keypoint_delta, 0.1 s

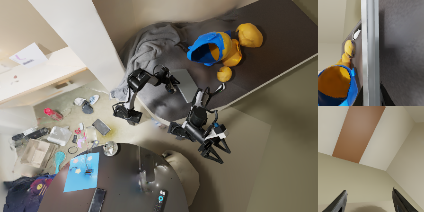R 263 692 39, 68 -17 -72, -70 -45 -56, 66. L 160 1223 646, 88 47 -1, -46 86 -21, 20. Camera 1223, 0 94 34, 100 0 0

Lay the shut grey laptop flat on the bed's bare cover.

R500500500504502503497498498 L501504497506487504489521495
